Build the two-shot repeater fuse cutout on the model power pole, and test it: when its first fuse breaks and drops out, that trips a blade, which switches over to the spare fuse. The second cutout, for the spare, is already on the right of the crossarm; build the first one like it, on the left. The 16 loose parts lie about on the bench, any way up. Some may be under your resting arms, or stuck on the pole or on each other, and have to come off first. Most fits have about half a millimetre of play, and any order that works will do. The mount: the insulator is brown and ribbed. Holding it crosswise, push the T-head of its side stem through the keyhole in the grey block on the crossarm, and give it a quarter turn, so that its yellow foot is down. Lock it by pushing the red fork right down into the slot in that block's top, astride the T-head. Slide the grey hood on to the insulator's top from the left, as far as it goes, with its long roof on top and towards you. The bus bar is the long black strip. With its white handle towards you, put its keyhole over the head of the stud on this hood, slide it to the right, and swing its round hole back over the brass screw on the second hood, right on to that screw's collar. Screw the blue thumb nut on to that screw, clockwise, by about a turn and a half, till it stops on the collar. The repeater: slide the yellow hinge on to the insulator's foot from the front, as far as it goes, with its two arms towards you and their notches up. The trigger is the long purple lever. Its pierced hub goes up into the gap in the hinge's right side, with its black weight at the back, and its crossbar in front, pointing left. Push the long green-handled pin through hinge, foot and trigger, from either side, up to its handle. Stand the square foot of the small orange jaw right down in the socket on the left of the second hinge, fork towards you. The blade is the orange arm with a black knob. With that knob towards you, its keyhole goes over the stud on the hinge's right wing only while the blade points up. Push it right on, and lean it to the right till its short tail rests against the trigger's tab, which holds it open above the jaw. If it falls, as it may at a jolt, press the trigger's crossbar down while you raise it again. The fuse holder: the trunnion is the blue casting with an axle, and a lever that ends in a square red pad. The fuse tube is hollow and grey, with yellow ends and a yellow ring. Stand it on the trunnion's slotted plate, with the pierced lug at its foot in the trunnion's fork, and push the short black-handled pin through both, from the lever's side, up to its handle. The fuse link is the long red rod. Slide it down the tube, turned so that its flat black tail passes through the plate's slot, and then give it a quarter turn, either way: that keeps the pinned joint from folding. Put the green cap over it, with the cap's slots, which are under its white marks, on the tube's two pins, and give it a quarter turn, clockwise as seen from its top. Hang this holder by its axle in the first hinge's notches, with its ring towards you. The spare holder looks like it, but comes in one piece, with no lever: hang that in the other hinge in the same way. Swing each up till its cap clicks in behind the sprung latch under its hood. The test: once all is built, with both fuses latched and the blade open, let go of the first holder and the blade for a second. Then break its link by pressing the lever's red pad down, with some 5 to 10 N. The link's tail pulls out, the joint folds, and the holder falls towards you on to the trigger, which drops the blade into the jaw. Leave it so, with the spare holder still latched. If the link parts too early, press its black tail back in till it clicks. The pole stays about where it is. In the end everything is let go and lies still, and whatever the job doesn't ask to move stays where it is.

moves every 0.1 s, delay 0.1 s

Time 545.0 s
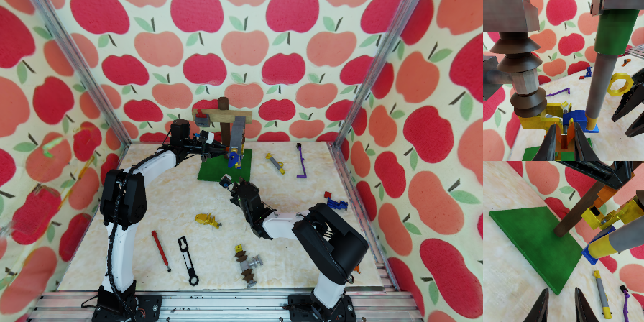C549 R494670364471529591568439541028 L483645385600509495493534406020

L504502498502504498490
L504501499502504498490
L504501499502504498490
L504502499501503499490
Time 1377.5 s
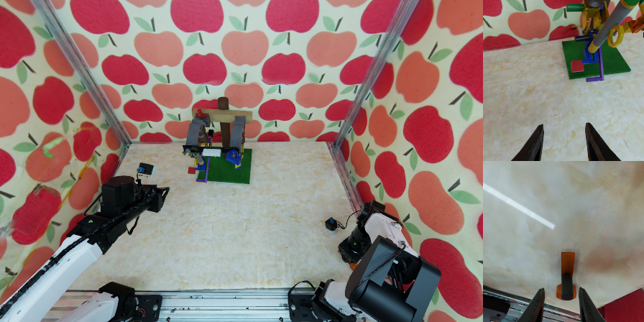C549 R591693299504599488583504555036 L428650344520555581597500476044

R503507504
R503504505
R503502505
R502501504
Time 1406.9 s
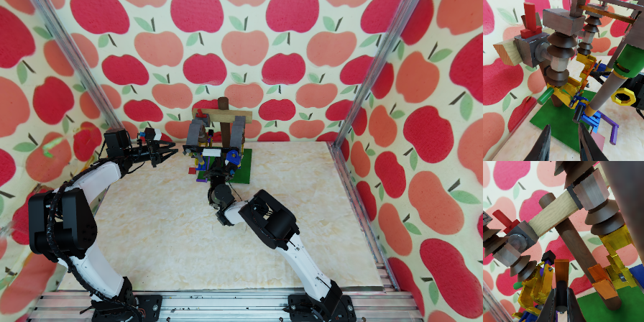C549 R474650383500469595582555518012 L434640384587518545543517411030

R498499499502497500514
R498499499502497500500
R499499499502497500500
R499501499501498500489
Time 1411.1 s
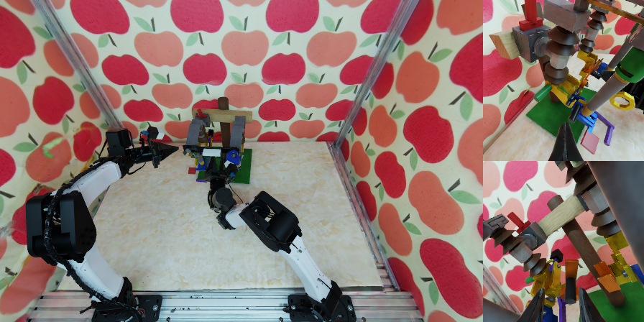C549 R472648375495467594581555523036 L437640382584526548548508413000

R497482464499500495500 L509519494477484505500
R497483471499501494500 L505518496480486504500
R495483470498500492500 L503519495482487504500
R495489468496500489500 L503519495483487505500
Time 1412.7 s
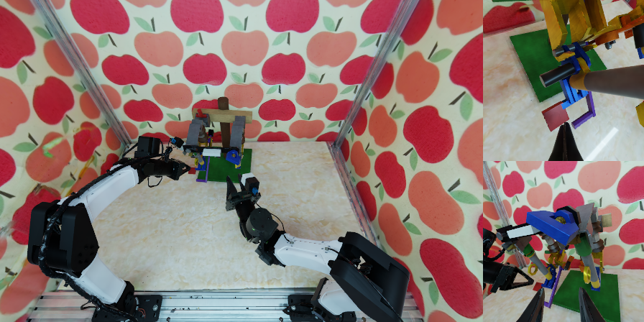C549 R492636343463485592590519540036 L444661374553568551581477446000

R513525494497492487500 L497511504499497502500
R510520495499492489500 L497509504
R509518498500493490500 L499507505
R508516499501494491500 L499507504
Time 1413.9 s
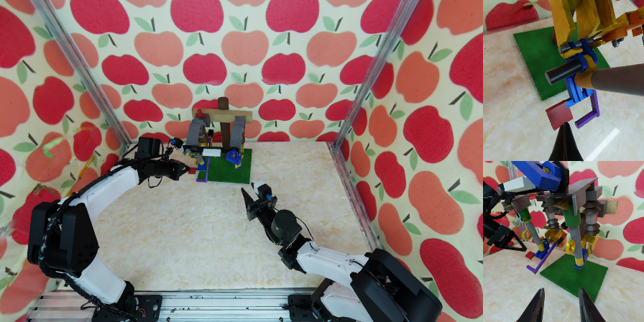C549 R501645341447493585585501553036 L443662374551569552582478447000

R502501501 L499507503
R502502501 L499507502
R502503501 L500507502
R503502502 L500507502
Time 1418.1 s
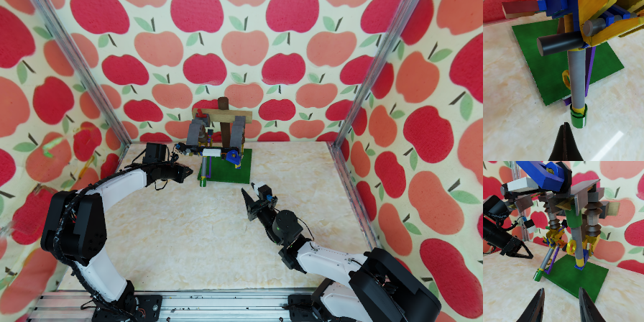C549 R502645341447492584584499554036 L444672379551569552583479448000

hold
hold
hold
hold
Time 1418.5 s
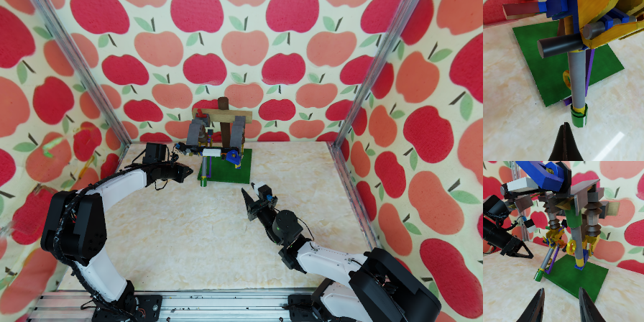C549 R502645341447492584585499553036 L444672379551568553583479448000

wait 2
L493491493
L487483487
L481474481
L481463476
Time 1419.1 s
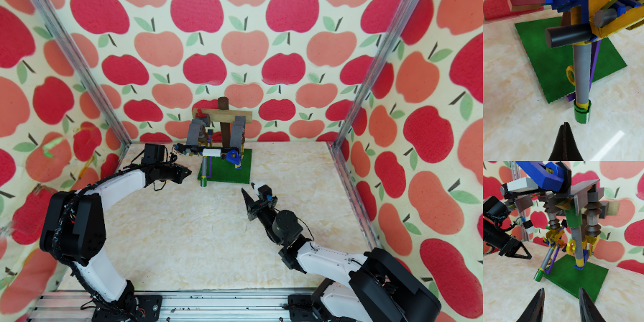C549 R502645341447492584585499553036 L440672377549570552584479450000

L483457474502502499500
L486460471501503499500
L486466469499503498500
L486468469498503498500
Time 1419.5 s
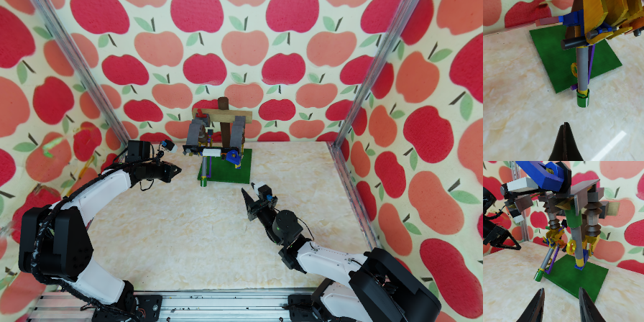C549 R502645341447492584585499553036 L433661372547569555585481450000

L493476475498503498500
L500482482499504498500
L505487489500504498500
L506487492501504498500
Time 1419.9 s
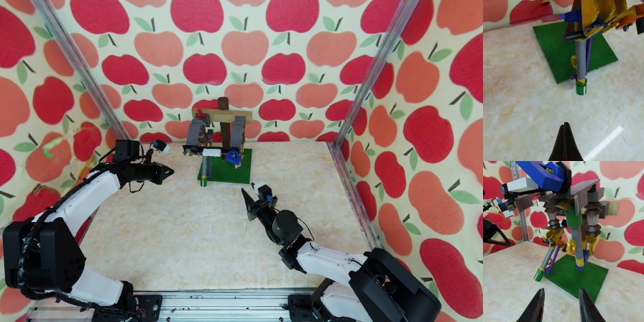C549 R502645341447492584585499553036 L429658367547570554585481451000

L506486494501503498500
L506486494501503497500
L506486495502503497500
L506485495502503497500
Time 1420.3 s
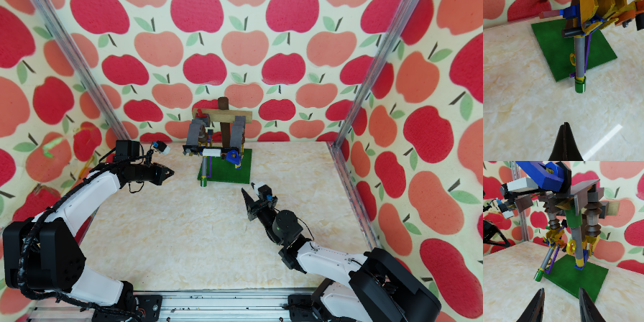C549 R502645341447492584585499553036 L430658367548571552584480450000

L505485495502502498500
L505485496502502498500
L505485496502502498500
L505485496502502498500
L505485496502502498500
L505485495502502498540
L504485496502502498540
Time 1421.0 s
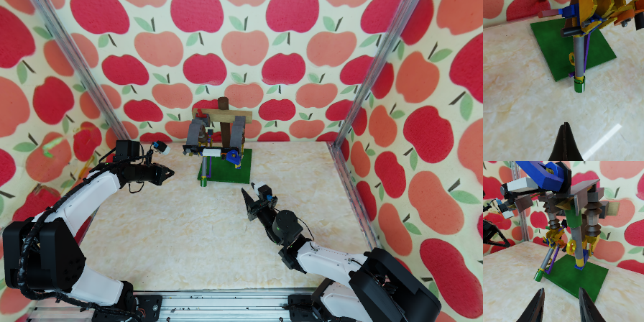C549 R502645341447492584585499553036 L430658366548571552584479450014

L504486498503502498534
L503489499502502498509
L503491500
L503491500
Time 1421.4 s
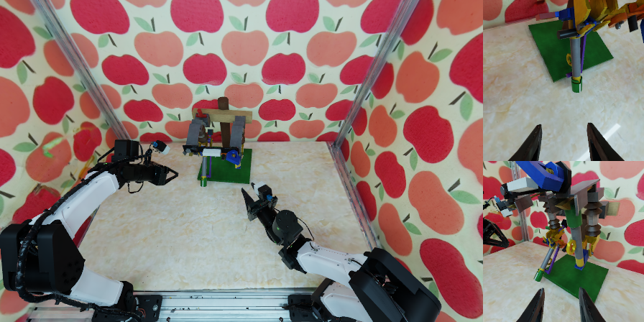C549 R502645341447492584585499553036 L430657366549570552584479449048

L503491500
L502492500
L502492500
L502492500
L502492500
L502492500
L502492500
L501494500
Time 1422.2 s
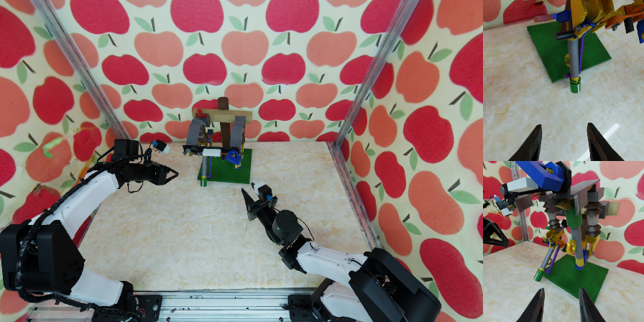C549 R502645341447492584585499553036 L431656366550569552583479448048

L501496500
L500498499
hold
hold
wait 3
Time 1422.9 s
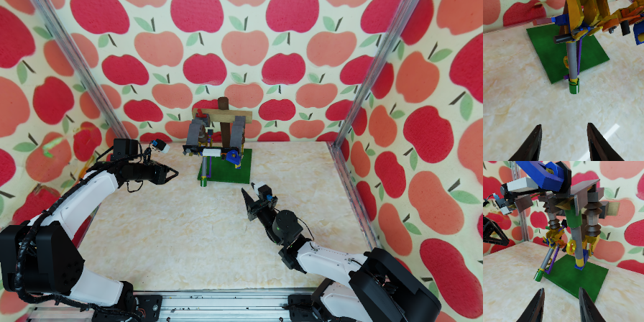C549 R502645341447492584585499553036 L431655366551569552583479448048

hold
hold
hold
hold
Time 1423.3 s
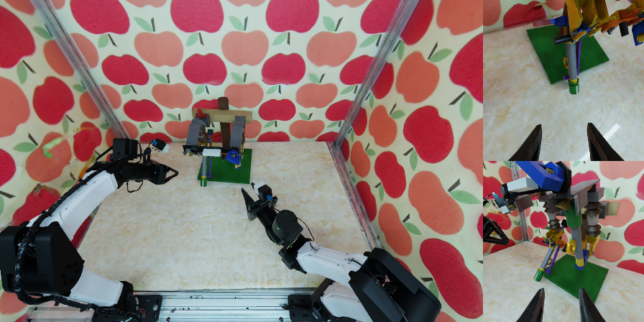C549 R502645341447492584585499553036 L431655366551569552583479448048

hold
hold
hold
hold
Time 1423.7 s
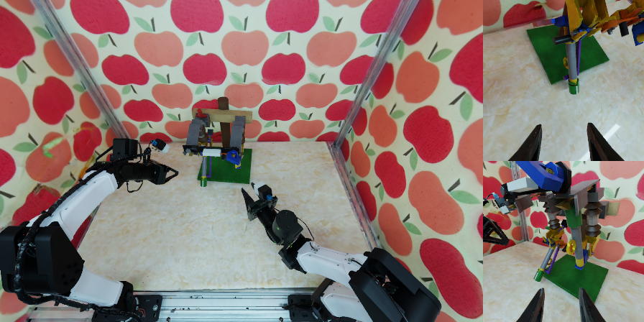C549 R502645341447492584585499553036 L431655366551569552583479448048

hold
hold
hold
hold
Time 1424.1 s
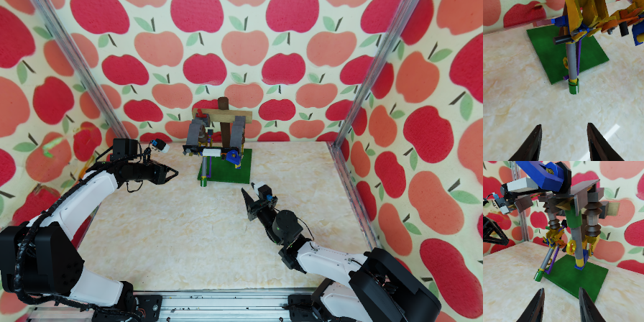C549 R502645341447492584585499553036 L431655366551569552583479448048

done
